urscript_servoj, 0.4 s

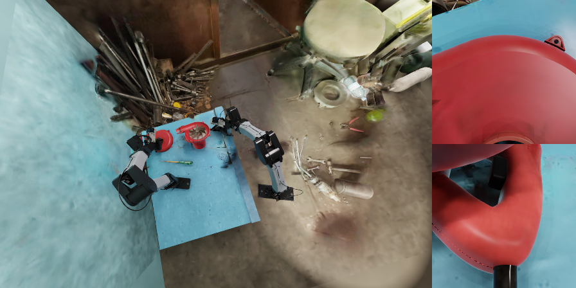R joints 34 139 96 -8 -53 -38, 380 98 34, -13 87 -48, 99 9 -10, 12. L joints 42 81 32 -11 23 35, 270 471 43, 61 1 -79, 1 -100 -1, 41. Camera 67 -5 885, 24 9 -97, 9 -99 -7
servoj([0.5969, 2.4268, 1.6681, -0.1339, -0.9175, -0.6617]) # right
rq_move(222) # right
servoj([0.7300, 1.4151, 0.5639, -0.1873, 0.4077, 0.6066]) # left
rq_move(141) # left

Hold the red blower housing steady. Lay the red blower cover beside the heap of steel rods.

servoj([0.5987, 2.4211, 1.6763, -0.1532, -0.9037, -0.6541]) # right
rq_move(255) # right
servoj([0.7302, 1.4706, 0.5303, -0.1060, 0.4317, 0.6124]) # left
rq_move(255) # left
